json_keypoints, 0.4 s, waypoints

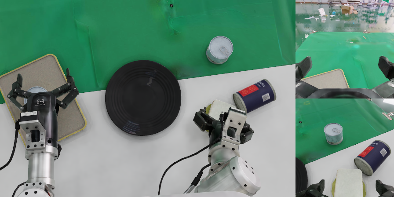R 332 -214 93, 50 -24 -83, -44 -90 -1, 108. L 503 257 216, 95 -2 -30, -2 -100 2, 119. Camera 197 23 1196, 19 -2 -98, -13 -99 0
{"right": {"points": [271.3, -185.3, 192.3, 359.6, -156.5, 93.0, 303.7, -271.5, 92.3]}, "left": {"points": [389.0, 259.9, 252.0, 502.0, 187.4, 217.0, 504.8, 326.6, 214.8]}}

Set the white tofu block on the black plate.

{"right": {"points": [263.7, -180.0, 182.7, 346.9, -152.3, 78.5, 285.5, -265.4, 79.0]}}
